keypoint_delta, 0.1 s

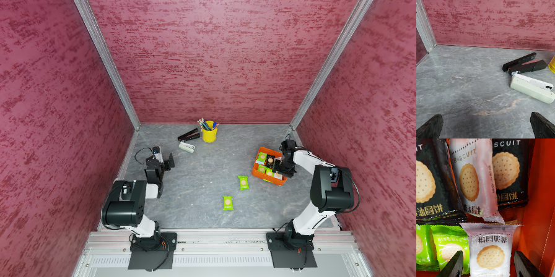R 409 849 460, 5 99 15, 93 1 -38, 52. L -244 778 526, -6 28 96, 100 -5 7, 92. Camera 893, 1 77 64, 100 -1 0

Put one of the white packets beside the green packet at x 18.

R495510502498501500506499495 L500500500504500500495500500
